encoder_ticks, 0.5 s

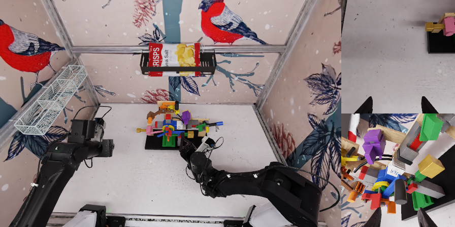R joints 54 86 29 46 35 68, 313 -48 160, 94 30 -17, 0 -49 -87, 44. L joints -3 54 59 -58 -2 -4, 250 295 216, 60 1 -80, 1 -100 0, 59. Camera -120 -6 802, 70 4 -72, 3 -100 -2
2658,3030,2376,2570,2450,2824,44,2013,2661,2723,1387,2021,2008,59

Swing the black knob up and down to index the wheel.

2619,3093,2418,2597,2408,2813,36,2013,2658,2726,1385,2022,2011,60
